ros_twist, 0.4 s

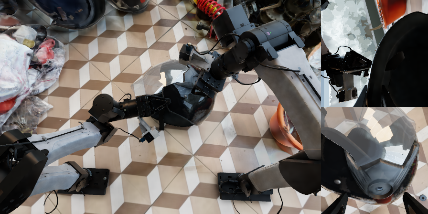R 312 -109 241, 10 36 -93, 92 -39 -5, 83. L 248 -6 221, 22 -97 5, 34 2 -94, 21. Camera 57 0 731, 32 2 -95, 3 -100 -2

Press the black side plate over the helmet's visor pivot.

right_twist: {linear: {x: -0.002, y: 0.003, z: 0.003}, angular: {x: 0.00, y: 0.01, z: 0.01}}
right_gripper: {position: 0.084}
left_twist: {linear: {x: 0.000, y: 0.000, z: 0.000}, angular: {x: 0.00, y: 0.00, z: 0.00}}
left_gripper: {position: 0.000}
